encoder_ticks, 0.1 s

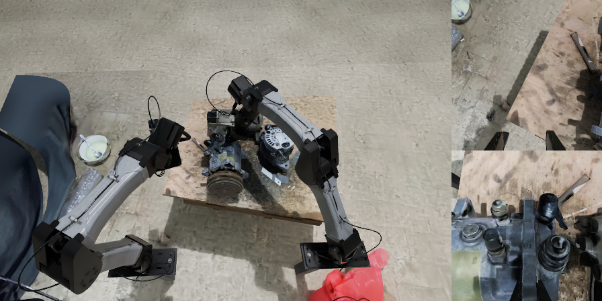R joints 33 135 133 -77 -26 -50, 376 22 144, -10 45 -89, 99 -4 -13, 12. L joints -28 73 64 -58 -21 -38, 280 230 194, 49 14 -86, 25 -97 -1, 35. Camera -122 48 901, 51 -2 -86, -4 -100 0
2425,3589,3557,1176,1757,1474,12,1733,2875,2778,1390,1812,1621,35

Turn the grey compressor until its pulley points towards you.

2429,3599,3568,1173,1733,1474,0,1734,2882,2780,1393,1814,1619,38
